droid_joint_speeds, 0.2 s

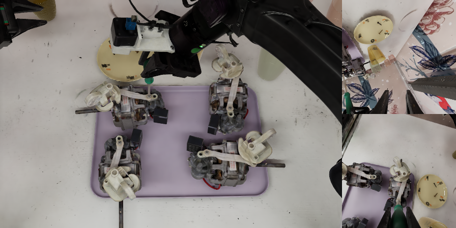R joints 36 114 114 -65 -32 -61, 332 38 231, -2 64 -77, 97 19 13, 19. L joints 9 102 85 -36 49 -100, 456 250 223, 50 -68 -54, 85 25 47, 22. Camera -2 1 728, 44 -1 -90, -1 -100 0

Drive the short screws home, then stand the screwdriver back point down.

[-0.01, 0.05, 0.10, -0.27, 0.05, -0.66, 1.00, 0.00, 0.00, 0.00, 0.00, 0.00, 0.00, 0.76]
